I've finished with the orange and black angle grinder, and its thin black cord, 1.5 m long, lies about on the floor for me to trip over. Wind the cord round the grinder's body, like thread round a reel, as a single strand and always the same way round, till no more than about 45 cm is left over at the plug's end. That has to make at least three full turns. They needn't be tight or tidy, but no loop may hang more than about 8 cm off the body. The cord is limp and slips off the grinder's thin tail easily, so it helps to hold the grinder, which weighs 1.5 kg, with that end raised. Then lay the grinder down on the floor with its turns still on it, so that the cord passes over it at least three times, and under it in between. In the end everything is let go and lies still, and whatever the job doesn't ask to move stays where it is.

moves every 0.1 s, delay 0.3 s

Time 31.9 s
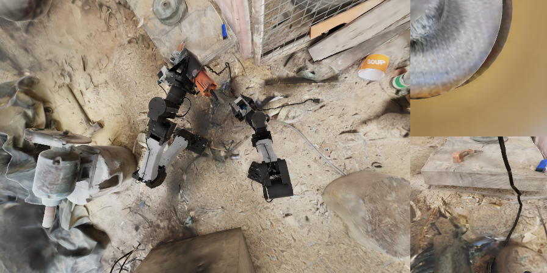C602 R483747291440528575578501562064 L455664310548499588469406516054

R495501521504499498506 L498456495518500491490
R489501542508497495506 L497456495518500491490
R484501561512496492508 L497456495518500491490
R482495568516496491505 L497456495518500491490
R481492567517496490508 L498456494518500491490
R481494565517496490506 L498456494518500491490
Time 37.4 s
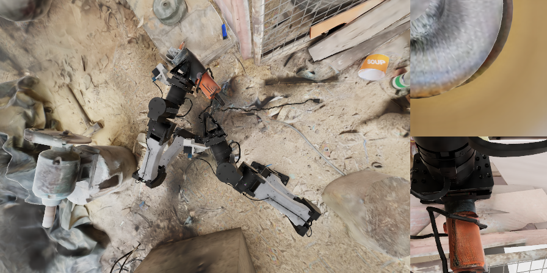C602 R466655266466491594503400492005 L455663310547499588496400501054

R531461520503498500495 L497457495519500494490
R521481528501494499495 L497457495518500493490
R508489533500490500495 L497457495518500492490
R482495532500486501495 L497457495517500491490
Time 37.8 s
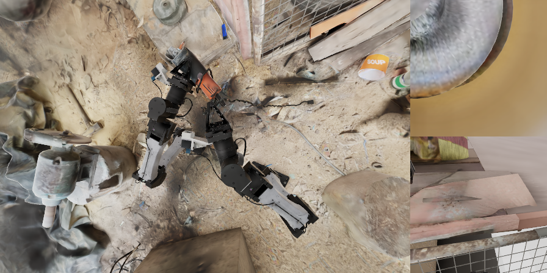C602 R475633272474484595505401485005 L455663310547498588500400498054

R465496528501483502495 L497457495517500491490
R453494521501480506495 L498457495517500491490
R453490517502479510495 L498457495517500491490
R456486515501478514495 L498457495517500491490
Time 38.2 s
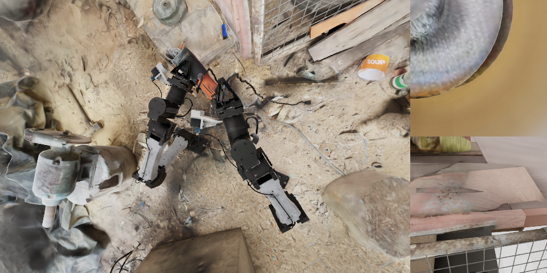C602 R479632287471488595501401488005 L455663310547498588501400498054

R458483515501477517495 L497457495517500490490
R470484522497477524495 L497457495515501487490
R482488530493477529495 L498457495514501485490
R500493528486479536495 L499457494512503481490
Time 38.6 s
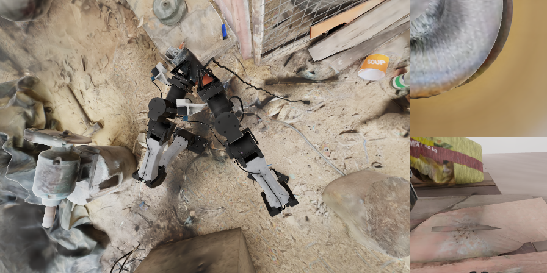C602 R464638298454493589506400496005 L455663310547498588501400498054

R509497521479479540495 L499457494510503478490
R516502511474479543495 L500457494509504475490
R517512510470478543495 L500456493508504473490
R513525508465479541495 L499456494509504474490
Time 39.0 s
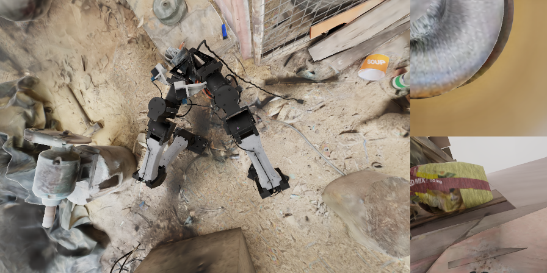C602 R459641310443491582526404507005 L454664311546499589498400500054

R510534506461480537495 L499455494509503473490
R505540502458481534506 L498455494509503474490
R502539499458482533500 L498455494510502475490
R501537496461487527514 L498455495512502480490
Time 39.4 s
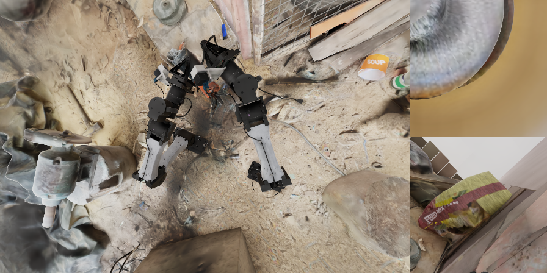C602 R467645316435487575560431541005 L455664310547500588484402508054

R501538495462492521508 L498455495514501484490
R502542491465497511511 L498455494516501486490
R504549489466499503505 L498455494517500488490
R509558484469500493506 L498455494517500488490
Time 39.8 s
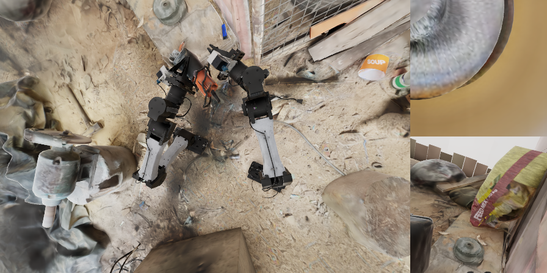C602 R469658318428497569566469568009 L455664310548499588473405514054

R514562480472501485500 L498455495517500489490
R517564475474501480500 L498455494517500489490
R518562472477501477500 L498455494518501490490
R522560465485503483508 L498455495518500490490
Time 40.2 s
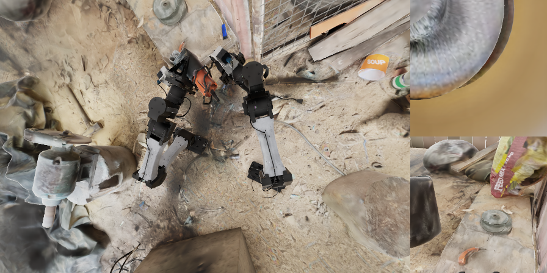C602 R470674317427518566566498575021 L455664310547499588471406515054

R524559460492505490508 L498455495518500490490
R524562455497507495509 L497455495518500491490
R522550461503508498505 L497455495518500491490
R512542478512508503513 L497455495518500491490
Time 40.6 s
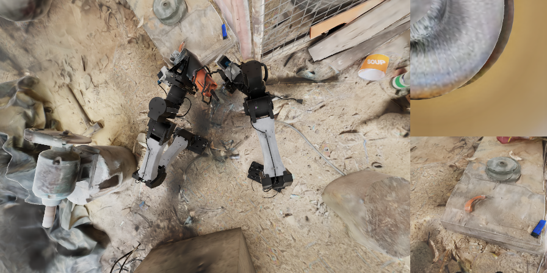C602 R474696309433546558567504574027 L455664310547499588470406516054

R504541491517508507511 L497455495518500491490
R497544501520508511516 L497455495518500491490
R492542506522508512511 L497455495518500491490
R487536509524507514516 L497455495518500491490
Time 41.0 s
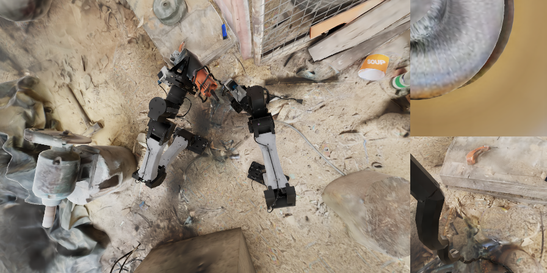C602 R480722295440554559572506569041 L455664310547499588470406516054

R485536511524507514511 L497455495518500491490
R490511511522506512506 L497455495518500491490
R494483511520504510500 L498455495518500491490
R496459512519503509500 L498455495518500491490
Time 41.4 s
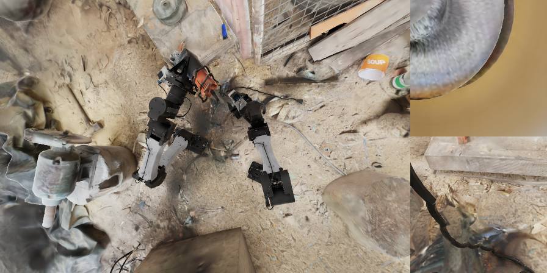C602 R479748292441546566576505564061 L455664310547499588470406516054

R497462508515501507500 L497455495518500491490
R498475503509501505500 L497455495518500491490
R498481500506500503500 L498455495518500491490
R499486499505500502500 L498455495518500491490
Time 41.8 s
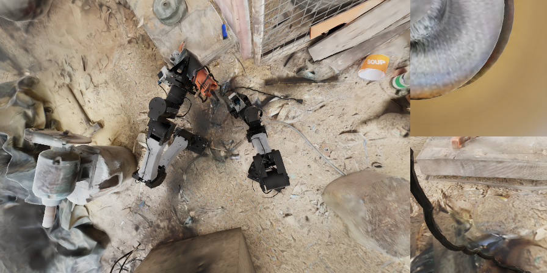C602 R477753295441534573578503562064 L455664310547499588470406516054

R499491497503500501500 L497455495518500491490
R499498497 L497455495518500491490
R500503497 L498455495518500491490
R500504498 L498455495518500491490
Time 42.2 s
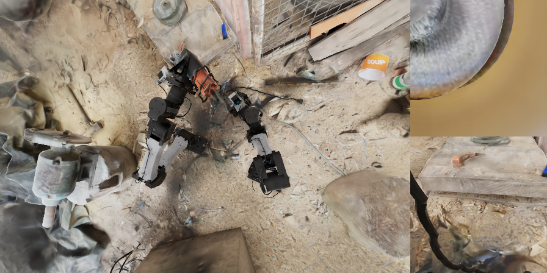C602 R477747296440527576579501562064 L455664310547499588470406516054

R501503499 L498455495518500491490
R501503499 L497455495518500491490
L497455495518500491490
L498455494518500491490
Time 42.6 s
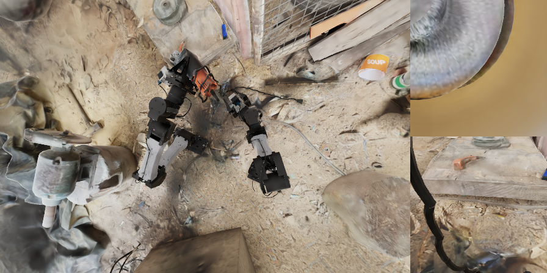C602 R477747295440527576579501562064 L455664310547499588470406516054

L498455494518500491490
R484505495501500502514 L497455495518500491490
R468509490504499504514 L497455495518500491490
R462511502505499505500 L497455495518500491490
R469512518505501505500 L498455494518500491490
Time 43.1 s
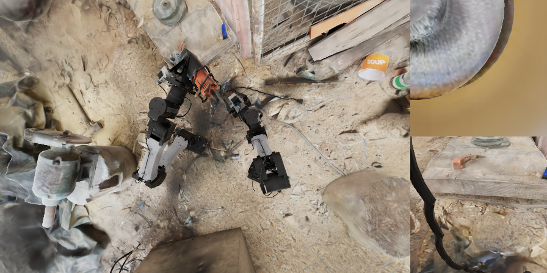C602 R476747295441527576579501562067 L455664310547499588470406516054

R481502530505504504473 L498455495518500491490
R485489534506504504473 L497455495518500491490
R489487523506503503467 L497456495518500491490
R493494514503501502481 L498457495518500491490
